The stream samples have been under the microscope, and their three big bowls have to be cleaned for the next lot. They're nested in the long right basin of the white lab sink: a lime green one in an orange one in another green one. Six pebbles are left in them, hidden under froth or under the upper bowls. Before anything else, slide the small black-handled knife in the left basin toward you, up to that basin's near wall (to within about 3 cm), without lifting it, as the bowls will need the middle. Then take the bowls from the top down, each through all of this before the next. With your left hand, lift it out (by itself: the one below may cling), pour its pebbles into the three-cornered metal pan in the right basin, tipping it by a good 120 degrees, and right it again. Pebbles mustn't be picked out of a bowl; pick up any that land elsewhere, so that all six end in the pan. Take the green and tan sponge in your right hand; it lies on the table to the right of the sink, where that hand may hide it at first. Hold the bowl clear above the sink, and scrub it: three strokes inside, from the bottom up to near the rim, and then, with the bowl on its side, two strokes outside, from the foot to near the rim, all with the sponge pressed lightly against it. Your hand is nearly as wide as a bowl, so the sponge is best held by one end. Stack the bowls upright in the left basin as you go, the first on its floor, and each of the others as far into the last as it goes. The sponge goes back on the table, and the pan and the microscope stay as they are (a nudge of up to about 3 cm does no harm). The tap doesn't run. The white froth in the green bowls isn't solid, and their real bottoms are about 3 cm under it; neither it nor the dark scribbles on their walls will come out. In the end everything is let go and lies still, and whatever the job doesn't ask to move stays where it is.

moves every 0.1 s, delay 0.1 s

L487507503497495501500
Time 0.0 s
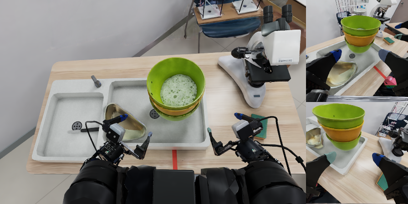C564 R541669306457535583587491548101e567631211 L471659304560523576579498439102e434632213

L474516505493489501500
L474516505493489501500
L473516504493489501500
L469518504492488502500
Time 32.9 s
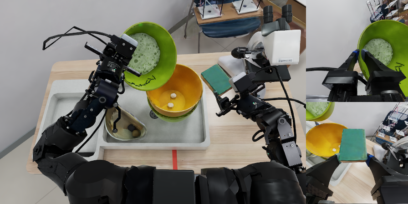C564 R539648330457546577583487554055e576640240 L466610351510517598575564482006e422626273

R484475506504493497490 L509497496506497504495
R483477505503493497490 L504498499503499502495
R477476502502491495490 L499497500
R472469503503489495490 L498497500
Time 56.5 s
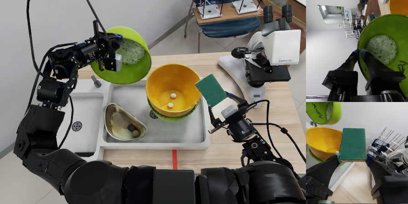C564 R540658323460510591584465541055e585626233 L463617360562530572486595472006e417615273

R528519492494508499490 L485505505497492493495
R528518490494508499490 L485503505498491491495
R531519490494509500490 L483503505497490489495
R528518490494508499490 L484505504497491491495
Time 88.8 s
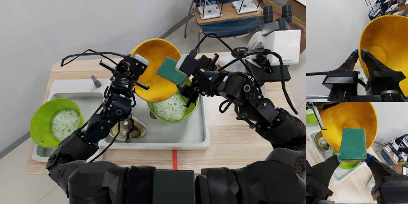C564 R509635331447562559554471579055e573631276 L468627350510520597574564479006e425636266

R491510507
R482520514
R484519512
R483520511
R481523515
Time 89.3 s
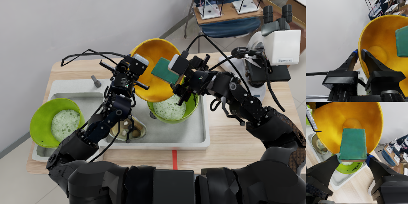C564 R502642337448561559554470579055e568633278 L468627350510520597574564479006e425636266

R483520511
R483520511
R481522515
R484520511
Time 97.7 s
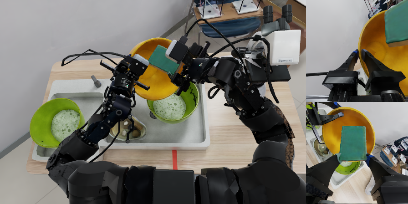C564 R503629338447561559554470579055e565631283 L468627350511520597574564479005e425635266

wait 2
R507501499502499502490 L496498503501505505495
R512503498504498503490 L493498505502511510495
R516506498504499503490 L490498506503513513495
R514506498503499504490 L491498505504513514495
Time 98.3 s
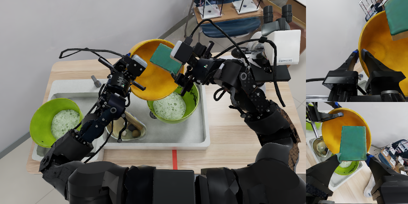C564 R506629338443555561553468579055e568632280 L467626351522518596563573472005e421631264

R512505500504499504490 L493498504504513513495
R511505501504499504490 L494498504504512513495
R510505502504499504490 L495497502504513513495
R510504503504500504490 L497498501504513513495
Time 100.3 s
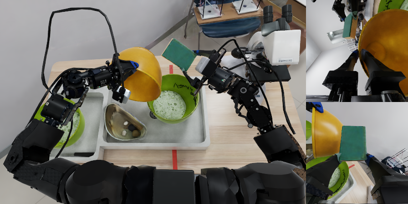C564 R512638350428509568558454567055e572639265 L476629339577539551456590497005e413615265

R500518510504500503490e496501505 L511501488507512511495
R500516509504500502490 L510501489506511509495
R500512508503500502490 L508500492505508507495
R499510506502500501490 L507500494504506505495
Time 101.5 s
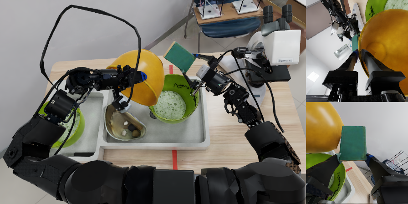C564 R513648356427498568560451563055e568641268 L482631330577552536438576522005e414613268

R498501500 L501498501
L501498502
L500498502
hold
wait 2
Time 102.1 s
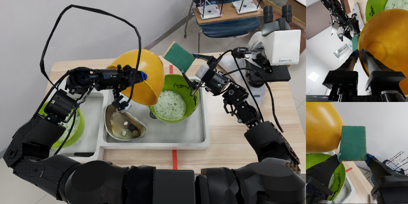C564 R513648356427498568560451563055e568641268 L482631331577552537438576522005e414613268

hold
hold
R495505495500501500490
R489510489499502500490
R484513484498502500490
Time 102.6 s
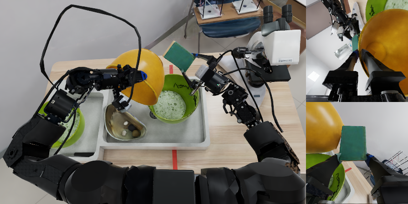C564 R511649355429497570562450561054e567641267 L482631331577552537438576522005e414613268

R484515482497501500490
R490505475498502499490
R494498467500502498490
R495494462501501497490 L501498501
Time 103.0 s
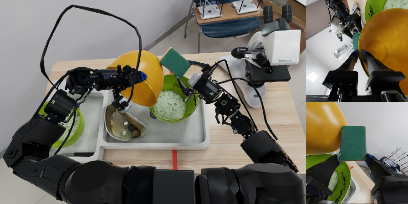C564 R509649349434498575566450556054e568644261 L481632331576553537438575521005e414613268

R495496462501502496490 L501498501
R491496461501501496490 L501498501
R488498461500501496490 L501498501
R486499461500501496490
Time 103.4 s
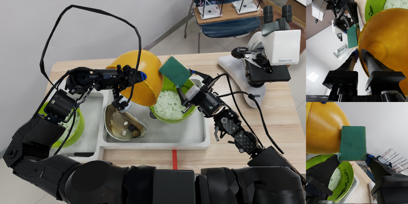C564 R508645336441498581567444548054e571643250 L481632331576553537438575521005e414613268

R483499460500500496490
R481502460499500497490
R480503460499499497490
R499500472497497499490
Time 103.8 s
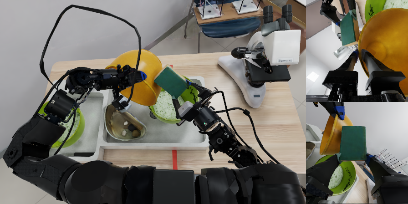C564 R505643325445497584567439542054e573642243 L481631331576553538438575521005e414613268

R517495483495495501490
R524498506496495500490e517485498
R522502525498496501490e507495510 L498504499
R520505533498497502490 L498505499
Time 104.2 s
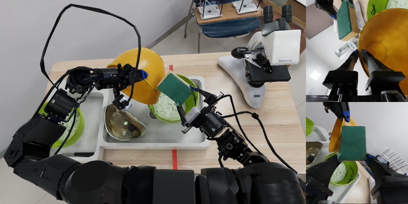C564 R510643324438501579565445552054e577639242 L482630331578551538439576523005e414613268

R517504536499497502490 L498504499
R514504537499496502490 L498504499
R511504534499497502490 L499503499
R504505533499497503490 L500502499
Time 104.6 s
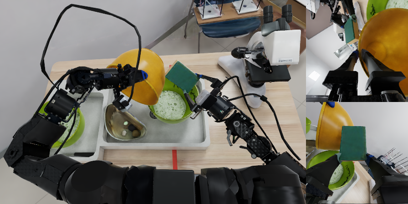C564 R515646337434502575564448557054e576640250 L482631331577551537439576522005e414613268

R497509533499496503490
R495509528499497503490
R491508525499498503490
R486511524499497503490
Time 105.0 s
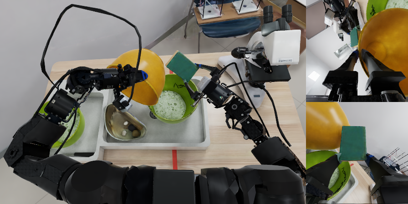C564 R513651350431500572563452561054e570642260 L482631331577551537439576522005e414613268

R480510511
R478506497
R485499481500500499490
R492491470501501498490 L502499499
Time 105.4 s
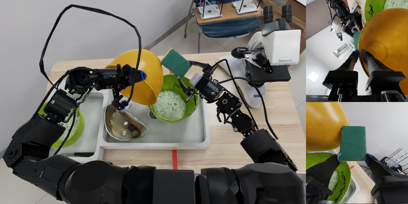C564 R509652351433500575565451558054e567643262 L481631331576553538437575521005e414613268

R493489462502501498490 L502498499
R492491461502501497490 L502498500
R489493460502500497490 L501499501
R486493460502500497490 L501498501
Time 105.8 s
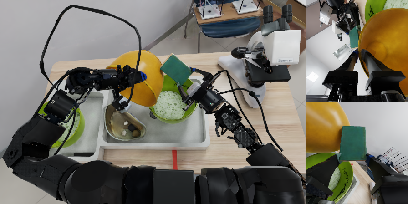C564 R509647340439500580567445551054e570644252 L481632331576553537438575521005e414613268

R484495460501500497490e500502472
R481497459500499497490e498502472
R479499461499498499490 L501498501
R480501466499498499490 L501498501
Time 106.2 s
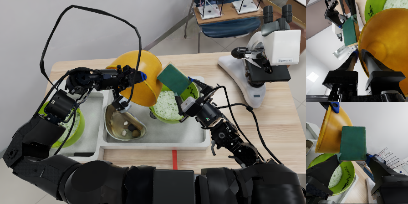C564 R507644329445499583567440544054e571644244 L481632331576553537438575521005e414613268

R482503471498497499490
R491503479497497499490
R497501483497496500490
R500500486498495499490
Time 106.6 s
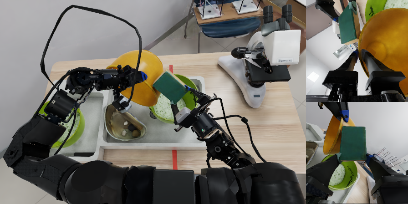C564 R505643322446499584568440542054e571643239 L482631330577552536439576522005e414613268

R500500488498495499490 L498500502
R504501493 L498501500
R506499495 L498502499
R506497495 L498502499
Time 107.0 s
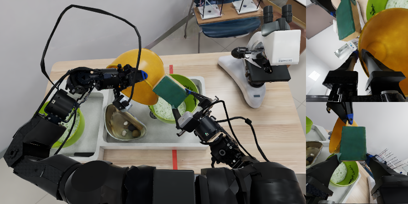C564 R505642319442501582565440547054e574641237 L482631331577551538439576523005e414613268

R505497495 L498502499
R503499497 L499502499
R502500498 L499502500
hold
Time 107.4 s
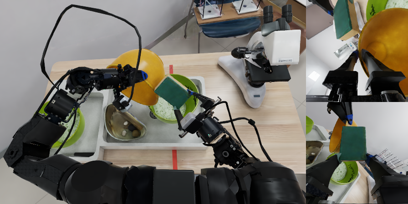C564 R506642318442501581565440547054e575640236 L482631331577551537439576522005e414613268

hold
hold
hold
hold
hold
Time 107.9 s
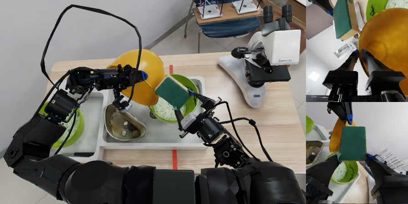C564 R507642318442501581565440547054e576639236 L482631331577552537439576522005e414613268

hold
R513508501498503502490 L499495507498494496495
R526516503495506503490 L499490515496489492495
R525519503494505501490 L499490514497490493495
R526518502494505501490 L499493514496490493495
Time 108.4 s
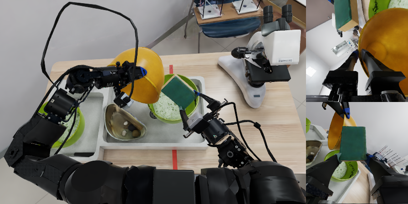C564 R513645318446503584569445546054e578636234 L482628335576548543442580513005e414614269

R530518502494507503490 L499492516496488491495
R527517501495506502490 L500492514497490492495
R527518500494505502490 L500494513497491492495
R531519501494507502490 L499492515497489490495
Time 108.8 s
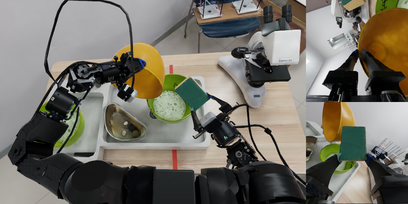C564 R525651319453506588577453544054e580632230 L481624341574541554452588500005e415616270

R527517501495506501490 L499494513497490492495
R526517500494506502490 L498494511498491492495
R530518500494507502490 L498493512498489489495
R526517499495505501490 L498495510498491491495
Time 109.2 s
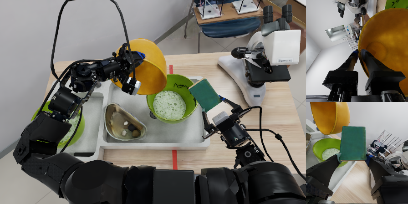C564 R535656319460510591582459540054e582629228 L480622346570534562463592491005e416618270

R527517499494505501490 L497495509498491491495
R531518499493507502490 L496493510497490489495
R527516499495506502490e499498493 L496494508498492491495
R527516498495506502490 L496494506498492491495
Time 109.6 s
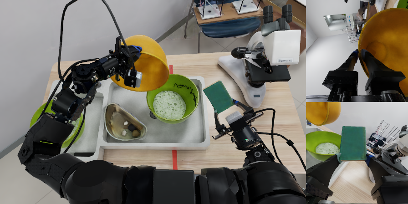C564 R545662319467516593586463537054e583627227 L478619350566528570476596484005e417620270

R532517498494508503490 L492493507498489489495
R527515498495506502490 L494495505498492490495
R513508498497502501490 L492495504498492489495
R503503499 L488492506497489486495
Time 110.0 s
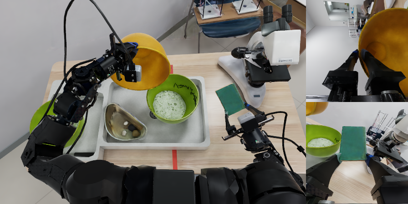C564 R554666319473520594590469532054e582626225 L475617353559522578492597478005e418622269

L484491505497487485495
L483491503496488485495e497501492
L481490500496489485495e495498490
L477489498496489485495
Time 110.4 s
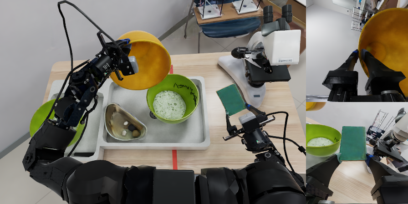C564 R554666318473520594589469532054e583626225 L468614355549516586518594473005e417623266

L475486496495489484495
L475485495495490483495
L474481493496491483495
L472480492496491483495
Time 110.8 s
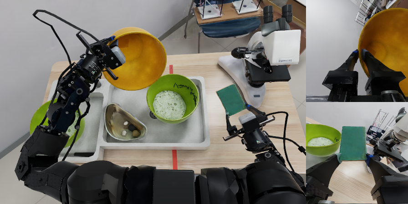C564 R554667318473520594589469532054e583626225 L457608353539513591544584469005e414621261

L470479492497491485495
L469480492498491486495
L478486495498494490495
L477489496498494491495
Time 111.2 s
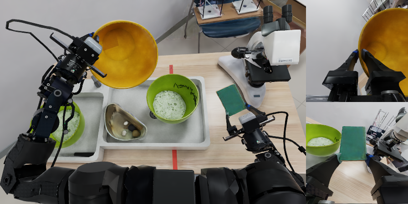C564 R554667318473520594589469532054e583626225 L446601350530510595563573472005e411617255

L470489496497492489495
L470489497498491491495
L469493497498490492495e500501492
L465497497497490491495e501505493
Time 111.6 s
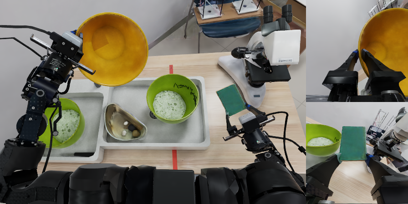C564 R554667318473520594589469532054e583626225 L435597349521511597574563477005e410615252

L466496497498490491495
L467501496497490491495
L465504495496490491495
L466505496496490492495
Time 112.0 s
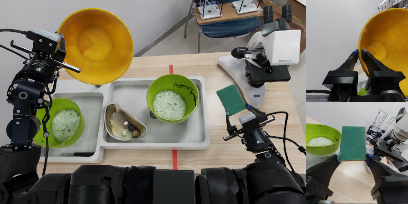C564 R554667318473520594589469532054e583626225 L421597347508514599584553486005e411617250

L467507495496490492495
L466510493496490491495
L466511492496490492495
L468513491496490492495
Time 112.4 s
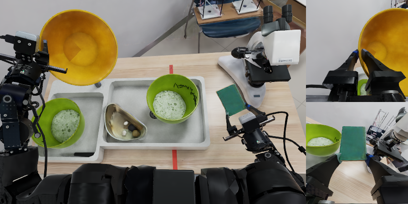C564 R554667318473520594589469532054e583626225 L407601345496520598590543495005e412619249

L468514490496490492495
L469515490495490491495
L470517488495491491495
L470518486496491492495
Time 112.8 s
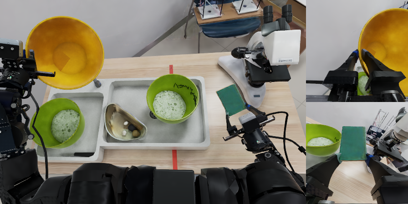C564 R554667318473520594589469532054e583626225 L395607341485528595594533505005e413622247

L470520486495490492495
L473521485495490492495
L474521483495491492495
L474522482495491492495
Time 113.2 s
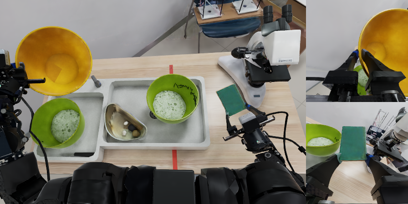C564 R554667318473520594589469532054e583626225 L384615335476537590596523516005e414624246

L483513489497494495495
L486515489497494495495
L483520484496493493495
L478525480495491491495
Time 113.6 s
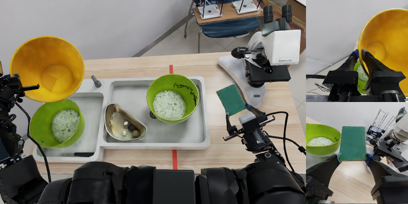C564 R554667318473520594589469532054e583626225 L377622329471545585596516524005e415626245

L485517487497494494495
L488516487497495495495
L486521482496494494495
L482526478495492492495
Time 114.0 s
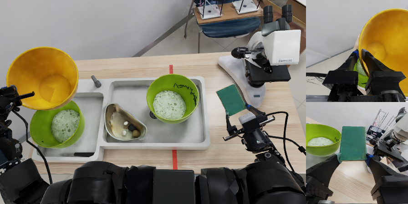C564 R554667318473520594589469532054e583626225 L370630323468552579594509532005e416628243

L488520484496494494495
L490518484497494495495
L489522480496494494495
L487527476495492493495
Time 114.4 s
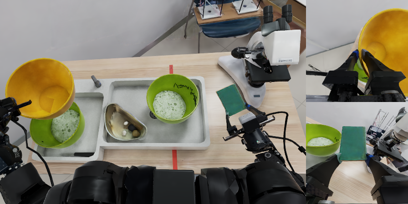C564 R554667318473520594589469532054e583626225 L366638316466560573592503540005e417629242

L491521483496495495495
L493520484496495495495
L493523481496494494495
L492528477495494493495
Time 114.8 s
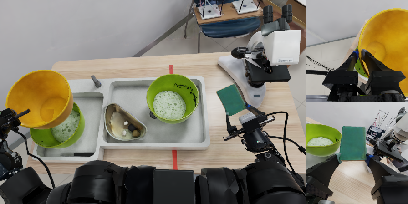C564 R554667318473520594589469532054e583626225 L362647309466567566588499547005e418631240

L494521483496496495495
L496521486497496497495
L498523487498497497495
L498525487498497497495
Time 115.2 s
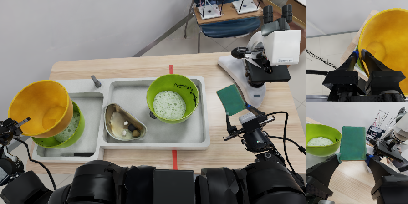C564 R554667318473520594589469532054e583626225 L360657303466572561585495553005e419632239

L499523492498498498495
L500518497
L500514499
L500511500
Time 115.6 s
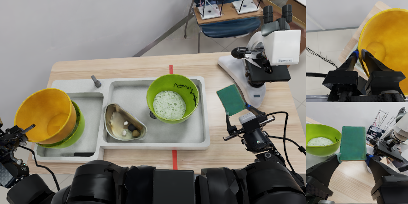C564 R554667318473520594589469532054e583626225 L360666300467575558583495555005e421634238

L500506501
L500505502
L500506501
L500507501
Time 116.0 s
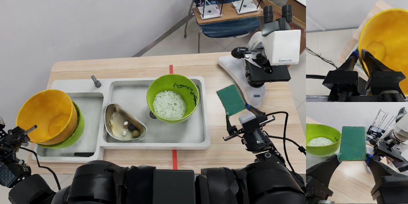C564 R554667318473520594589469532054e583626225 L360668300467574558584495555005e421634238

L500507501
L499507501
L499504500
L500503500
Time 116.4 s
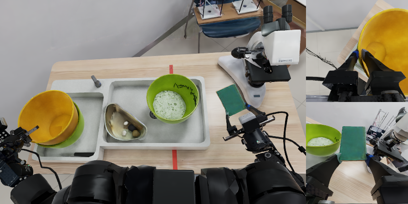C564 R554667318473520594589469532054e583626225 L360669301466573559584494555005e421635238

L501502499
L501502499
L501502499
L501503499
L501502499
L501502499
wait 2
L501501500500500500534
L500500500500500500534
L500497500500500500525
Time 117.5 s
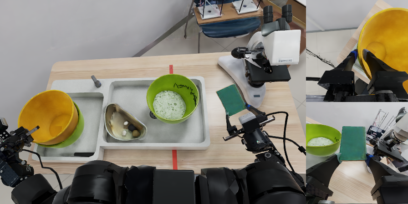C564 R554667318473520594589469532054e583626225 L360670301467574559583494555035e422635238

L498494500500500501506
L501476504500501501500
L504457507500502501500
L511458519502506504500
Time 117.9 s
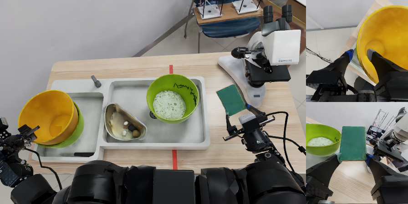C564 R554667318473520594589469532054e583626225 L362664301468575558584494554038e421634238

L519473525501508505500
L525486526499508503500
L516489518500505502500
L518491518501506502500
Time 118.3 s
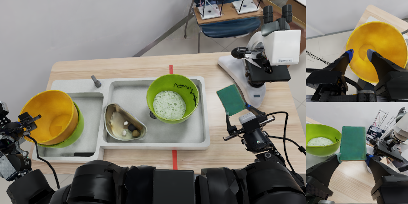C564 R554667318473520594589469532054e583626225 L369656310470573561589499545038e420633239

L524492521501507503500
L530491526501509503500
L520493517501506502500
L521496515501506502500
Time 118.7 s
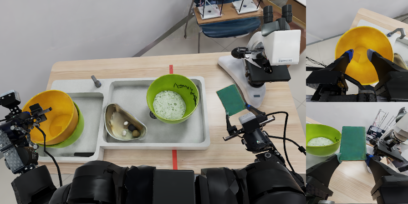C564 R554667318473520594589469532054e583626225 L379654318473572564593502536038e420633241

L526497518501507502500
L533497521501509502500
L521496514501506501500
L522498513501506501500
